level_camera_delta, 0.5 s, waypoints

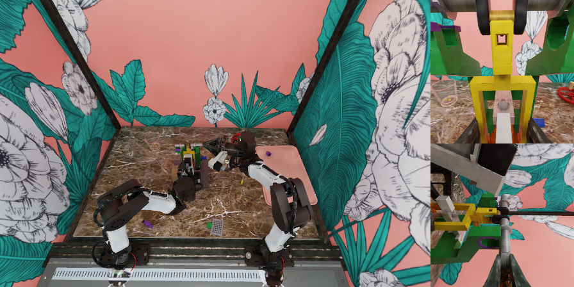R -32 626 499, -98 -1 19, 1 -100 -1, 10. L -108 731 490, -7 -2 100, 100 1 7, 50. Camera 910, 1 78 63, 100 -2 0

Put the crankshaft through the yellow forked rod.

R500503501500500500490 L500500500500500500494
